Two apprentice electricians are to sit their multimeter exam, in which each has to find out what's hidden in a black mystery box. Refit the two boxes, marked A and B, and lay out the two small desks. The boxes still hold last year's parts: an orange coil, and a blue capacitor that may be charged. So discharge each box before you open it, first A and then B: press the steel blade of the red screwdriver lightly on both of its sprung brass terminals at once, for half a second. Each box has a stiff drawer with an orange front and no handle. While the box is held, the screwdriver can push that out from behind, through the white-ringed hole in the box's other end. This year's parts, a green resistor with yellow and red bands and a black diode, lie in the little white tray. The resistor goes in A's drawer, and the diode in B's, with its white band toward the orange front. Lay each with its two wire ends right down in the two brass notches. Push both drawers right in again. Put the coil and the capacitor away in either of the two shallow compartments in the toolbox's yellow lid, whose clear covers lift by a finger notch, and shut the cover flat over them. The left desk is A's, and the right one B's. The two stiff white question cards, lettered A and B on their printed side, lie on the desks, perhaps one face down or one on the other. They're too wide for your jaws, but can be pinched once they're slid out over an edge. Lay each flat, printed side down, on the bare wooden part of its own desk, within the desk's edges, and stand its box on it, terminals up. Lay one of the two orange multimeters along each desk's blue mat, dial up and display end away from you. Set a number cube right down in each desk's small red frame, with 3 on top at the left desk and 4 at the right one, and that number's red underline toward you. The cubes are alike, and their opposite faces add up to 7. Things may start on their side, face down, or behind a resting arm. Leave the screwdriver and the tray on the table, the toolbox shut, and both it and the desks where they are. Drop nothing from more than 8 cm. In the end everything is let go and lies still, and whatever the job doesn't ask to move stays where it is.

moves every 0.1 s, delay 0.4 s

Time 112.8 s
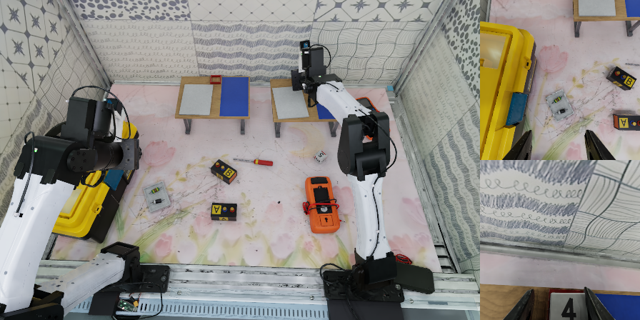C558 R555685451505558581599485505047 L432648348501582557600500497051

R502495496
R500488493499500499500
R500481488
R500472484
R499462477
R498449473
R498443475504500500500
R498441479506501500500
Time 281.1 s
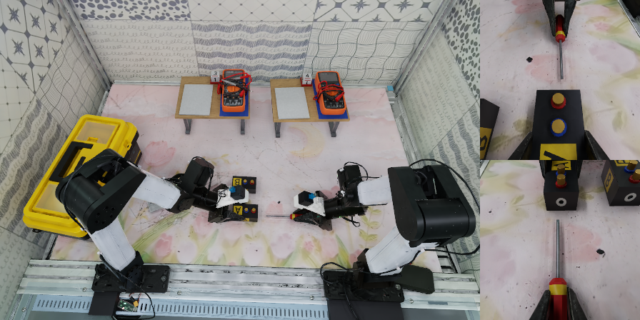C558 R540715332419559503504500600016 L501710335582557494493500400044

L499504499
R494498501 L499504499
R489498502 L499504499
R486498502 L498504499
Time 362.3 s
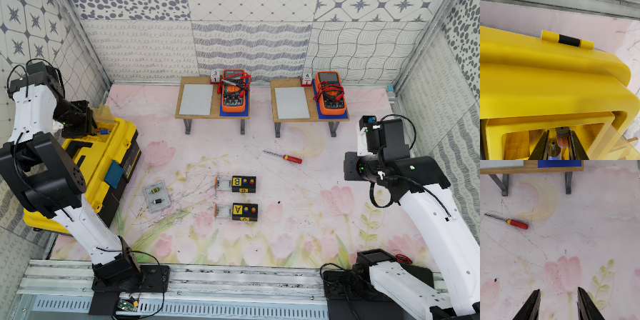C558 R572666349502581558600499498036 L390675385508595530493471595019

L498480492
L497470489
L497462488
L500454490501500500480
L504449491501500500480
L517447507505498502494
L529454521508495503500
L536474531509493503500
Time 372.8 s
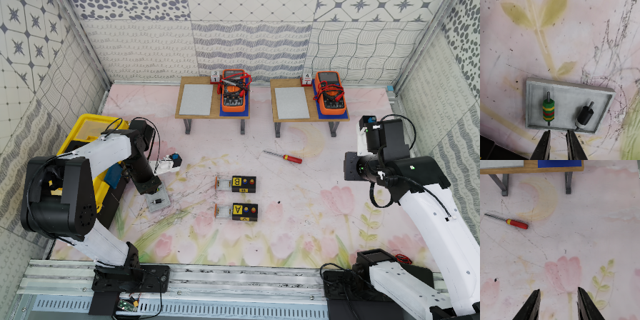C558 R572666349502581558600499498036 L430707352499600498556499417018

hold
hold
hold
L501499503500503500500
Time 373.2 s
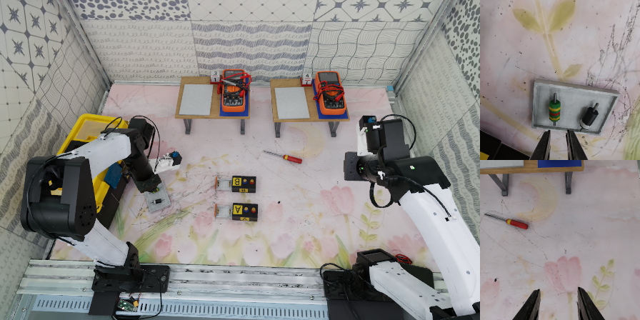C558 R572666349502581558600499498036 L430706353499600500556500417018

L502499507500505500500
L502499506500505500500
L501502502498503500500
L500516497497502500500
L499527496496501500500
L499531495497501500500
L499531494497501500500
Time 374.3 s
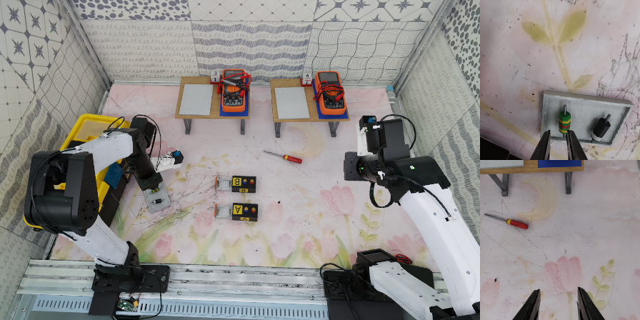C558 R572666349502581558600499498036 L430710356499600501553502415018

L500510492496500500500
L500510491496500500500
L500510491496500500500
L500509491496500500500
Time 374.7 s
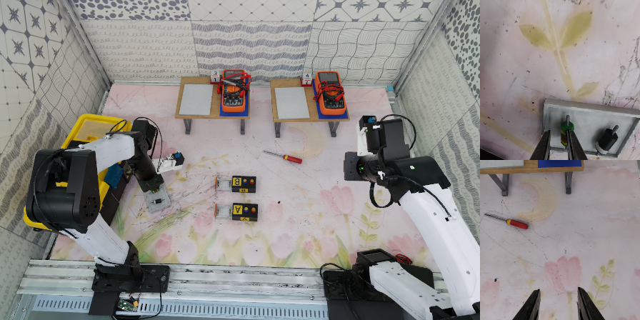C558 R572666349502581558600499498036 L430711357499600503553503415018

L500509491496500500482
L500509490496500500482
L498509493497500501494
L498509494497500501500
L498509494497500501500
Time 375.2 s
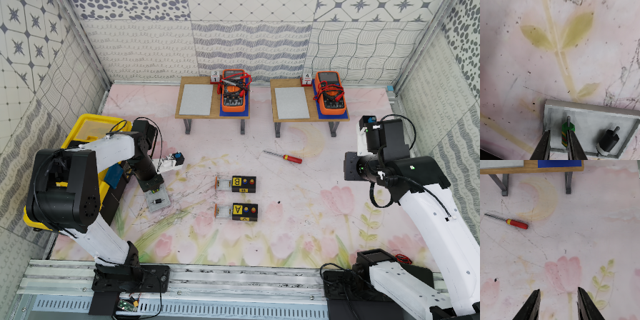C558 R572666349502581558600499498036 L431712356500600502552501415003

L498509494497500501500
L497509494497500501500
L497509494497500501500
L497509494497500501500
L497509494497500501500
L497509494497500501500
L497509494497500501500
L497509494497500501500
L497509494497500501500
L497509494497500501519
L497509494497500501519
L497509493497500501514
L501509490495500500500
L501509489495500500500
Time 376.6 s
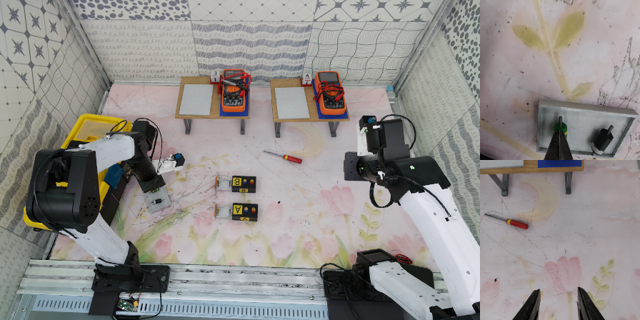C558 R572666349502581558600499498036 L431711357500600502552502415004

L501509489495500500500
L501499490495500500500
L501490489495501500500
L501484489495501500500
L501478491496500500500
L501478498
L501481503
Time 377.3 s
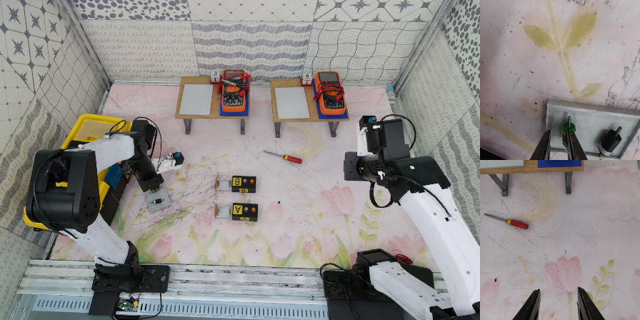C558 R572666349502581558600499498036 L430711357499600502552502415018

L501485503
L501488503
L501488504
L502488505
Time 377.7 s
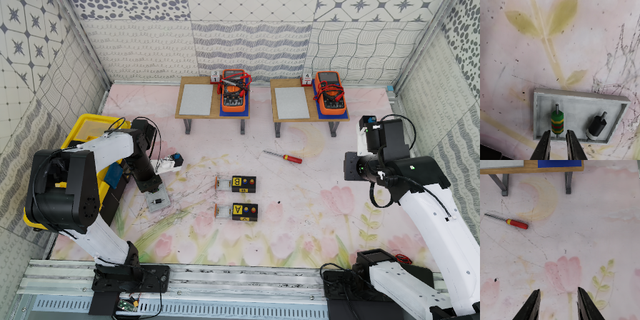C558 R572666349502581558600499498036 L430709355499600498552499415018

L502489505
L501493503
L501497501
hold
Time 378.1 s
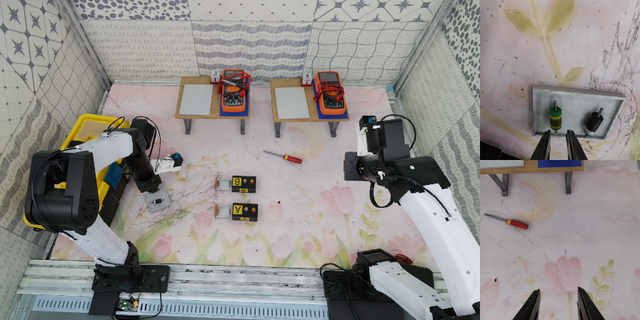C558 R572666349502581558600499498036 L430708354499600498552499415018

hold
hold
hold
L499500501500500500506
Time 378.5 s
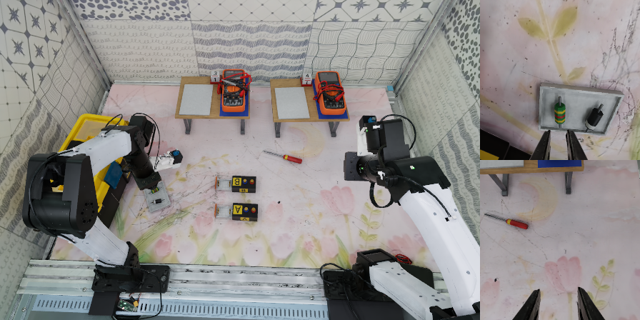C558 R572666349502581558600499498036 L430706355499600500552500415018

L497501501500500500506
L497501501
L498501500
hold
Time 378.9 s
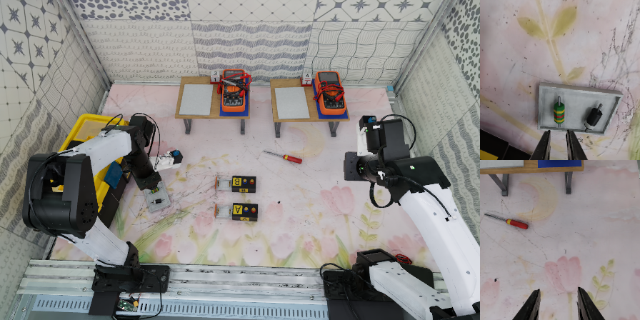C558 R572666349502581558600499498036 L430706355499600500553500415020

hold
L498501500
hold
L499512500
L500522499
L500527499
L499530496
L499521498
L499513499
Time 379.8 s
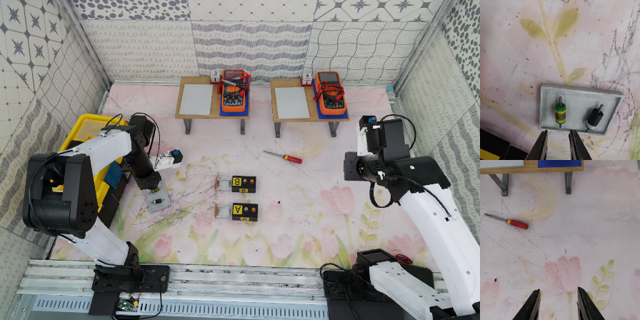C558 R572666349502581558600499498036 L430706356499600501552502415023

L499509499
L499508496
L499508495
L499508494
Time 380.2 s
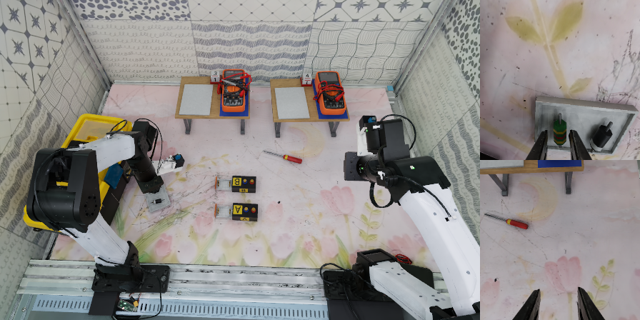C558 R572666349502581558600499498036 L430712356499600501552501415023

L499507494
L499505496
L500503499
hold
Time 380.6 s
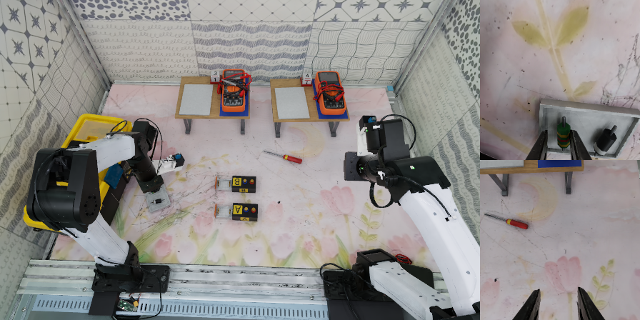C558 R572666349502581558600499498036 L430713356499600501552501415023

hold
hold
L500499500500499500477
L500499500500499500477
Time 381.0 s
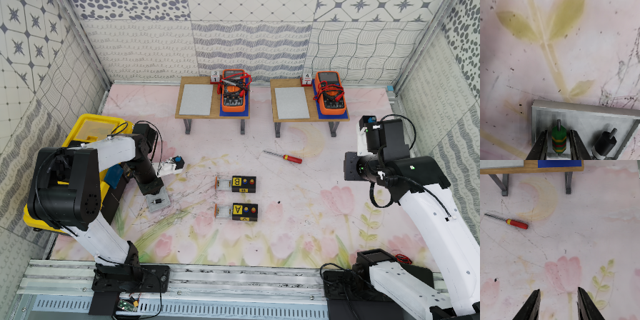C558 R572666349502581558600499498036 L430714355499600500552500415023

L500499499500499500489
L500499500500500500489
L500499500500500500489
hold
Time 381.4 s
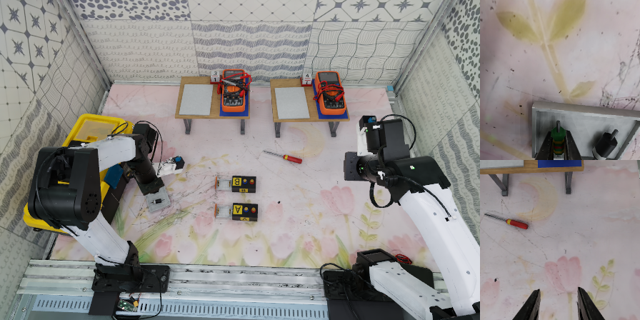C558 R572666349502581558600499498036 L430714355499600500552500415011

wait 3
L501493500
L501486500
L501478500
L502471503
L512464501503503498490
L523462496503506496490
L548473487503513493490
L568485480502519490490
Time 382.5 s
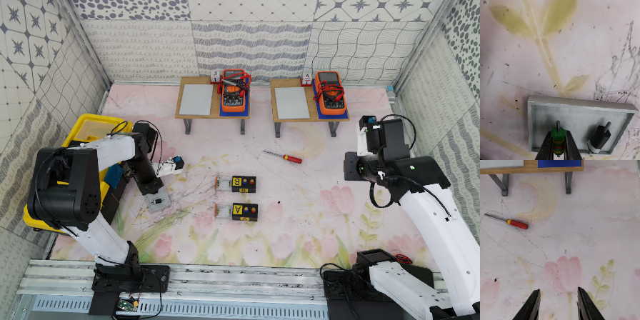C558 R572666349502581558600499498036 L430710355499600499552499415011

L580496476502522487490
L582503473501522486490
L582503477503521485490
L584501482505521484490
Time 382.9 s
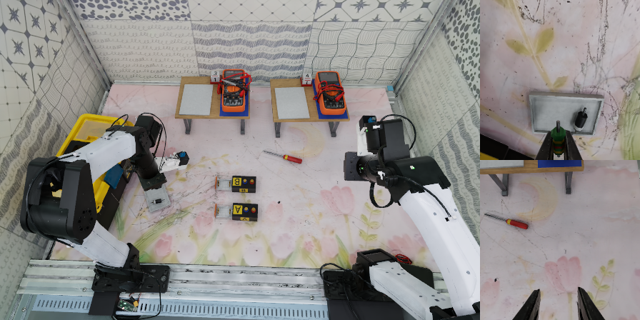C558 R572666349502581558600499498036 L441702353503600502540501408011

L576501486505518485490
L568502488503515486490
L552502493502511489490
L544499497503508490490
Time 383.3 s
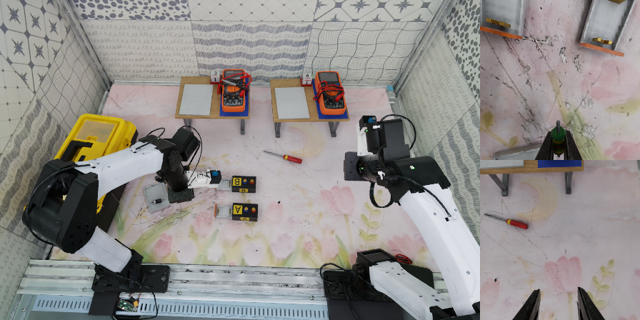C558 R572666349502581558600499498036 L466704342514599499512498401011

L531496503503504492490
L522494505503501493490
L515494506502500494490
L512495505501500495490
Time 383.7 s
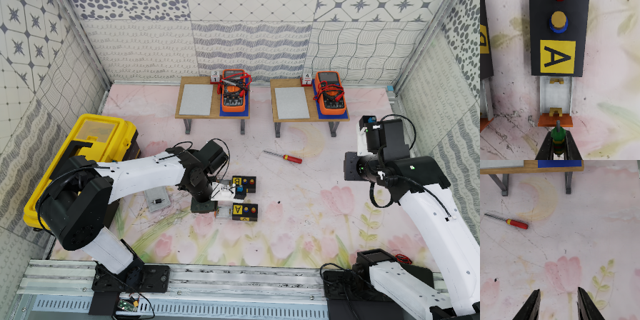C558 R572666349502581558600499498036 L481706336521598497496497400011

L511495504501500495490
L511495504501500496490
L509496504501500496490
L507497503
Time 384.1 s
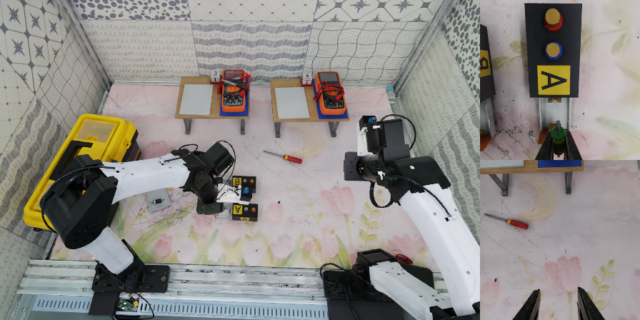C558 R572666349502581558600499498036 L484706336524597498495499400011

L504499501
hold
hold
hold
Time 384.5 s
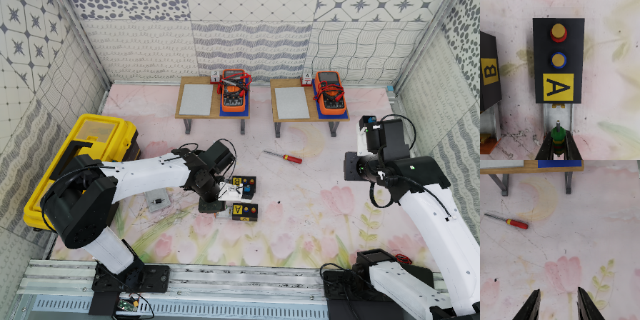C558 R572666349502581558600499498036 L487705337527596499495500400011

hold
hold
L499505501
L498511501
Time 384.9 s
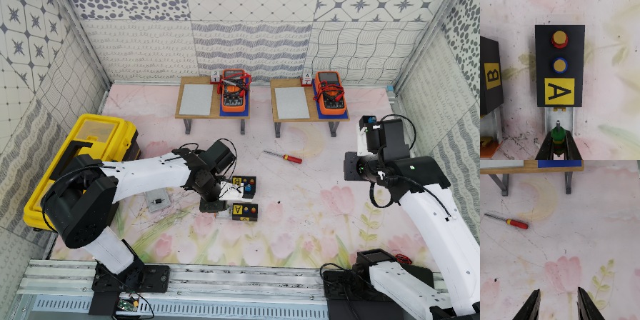C558 R572666349502581558600499498036 L487705337528596498495500400011

L497514501
L496515499
L495512497
L495509497
L494507497
L494506497
L493507496
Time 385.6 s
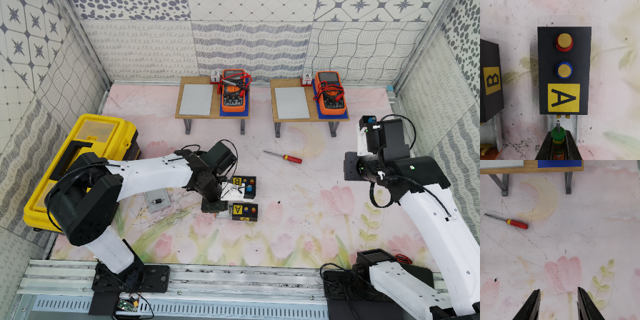C558 R572666349502581558600499498036 L488707338529596499495501400011

L493506496
L494506496
L497503497
L498501499
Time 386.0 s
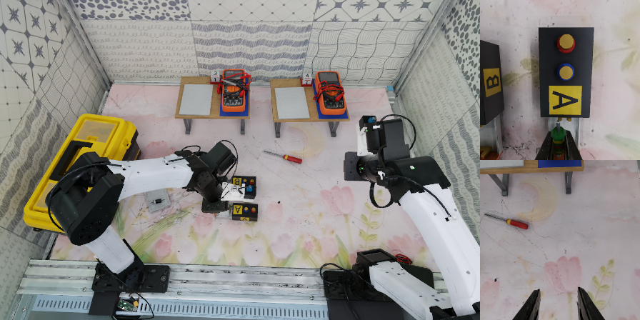C558 R572666349502581558600499498036 L488708337529596499495501400011

hold
hold
hold
L498500501
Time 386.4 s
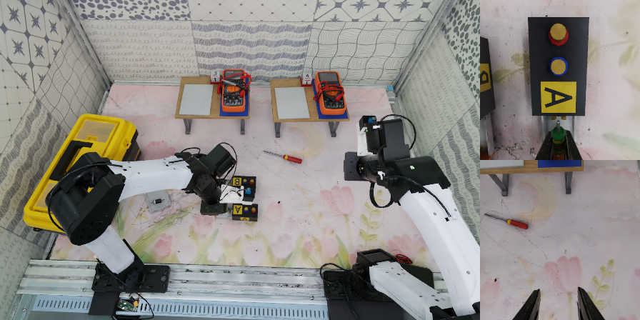C558 R572666349502581558600499498036 L487709336528596498494500400011

L496500500
L495500500
L495500500
L498498501
L499497501
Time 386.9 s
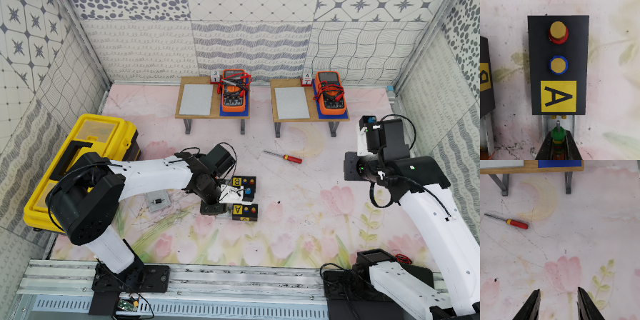C558 R572666349502581558600499498036 L487709337528596498494500400011

L499497501
L499497501
L499497501
L499497501
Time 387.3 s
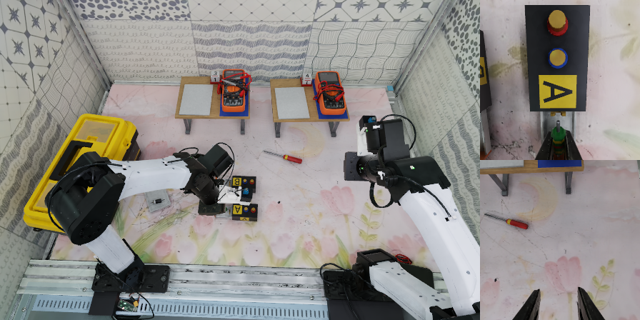C558 R572666349502581558600499498036 L486710337528596497494499400011

L499497501
L500497500
L500498500
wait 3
L500503499499500504490
L501505498500501506490
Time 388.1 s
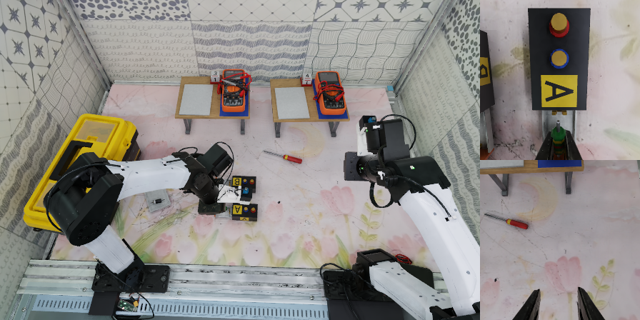C558 R572666349502581558600499498036 L486709337528596498494500400011

L501507499500501508490
L503509501500500509490
L502508502499499508490
L502506503499498505490
L502503503500498503490
L503502503
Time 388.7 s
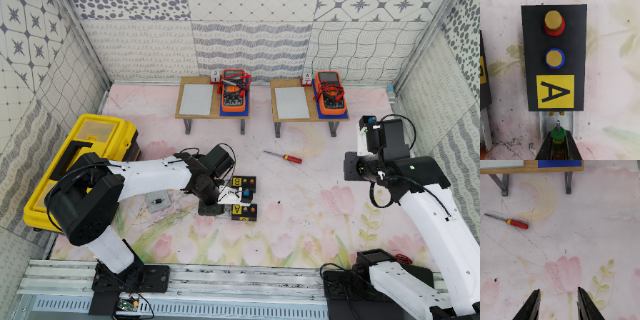C558 R572666349502581558600499498036 L485710336523597498492500400011

L503502503
L503502502
L503502502
L502502501
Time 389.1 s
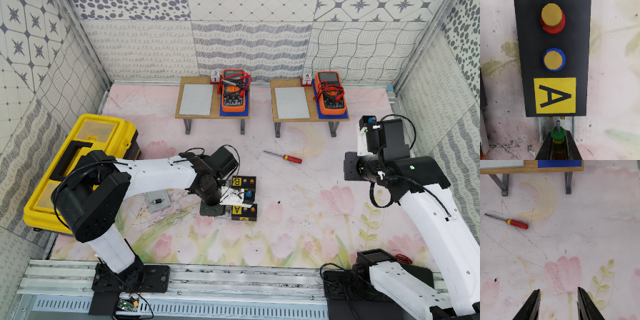C558 R572666349502581558600499498036 L485711336520598498493500400011

hold
hold
hold
L501499500500501500514
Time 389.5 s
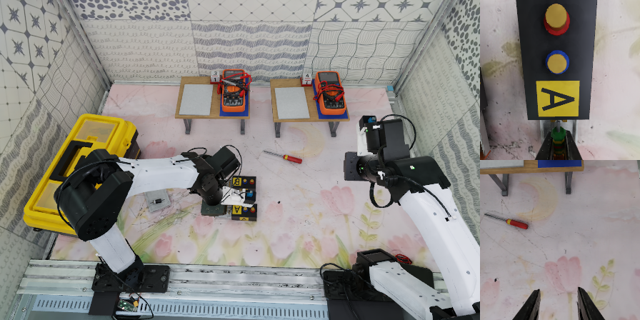C558 R572666349502581558600499498036 L486711337519598499494500400011

L501499500500501500510
L500500500500501500508
hold
hold
hold
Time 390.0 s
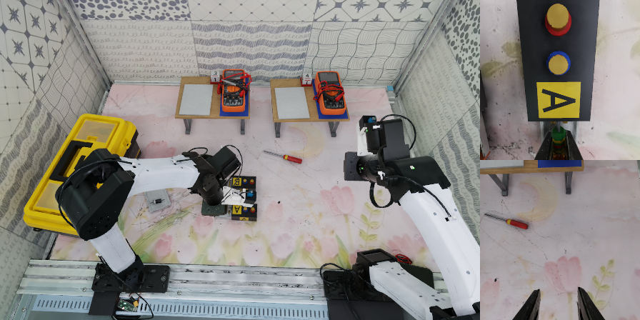C558 R572666349502581558600499498036 L486711337519598499494500400021

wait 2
L497494500
L495488500499499500500
L495481501
L496475502
L497472503
